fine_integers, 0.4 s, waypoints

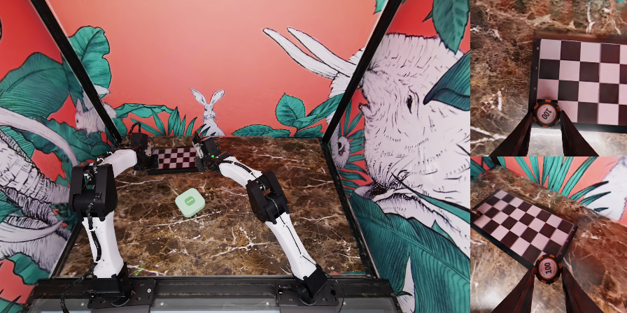R 528 92 73, 58 44 -69, 60 -80 0, 38. L 513 327 47, 46 7 -89, 15 -99 1, 39. Camera -105 -49 869, 64 -2 -77, -1 -100 2
52787,9159,7302,-25386,-8406,-10962,3822,51254,32703,4655,-30117,-2346,-7384,3886

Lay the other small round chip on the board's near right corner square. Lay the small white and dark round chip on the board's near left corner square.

52784,9156,7298,-25388,-8406,-10959,3436,51325,32711,4339,-30115,-2350,-7381,3470
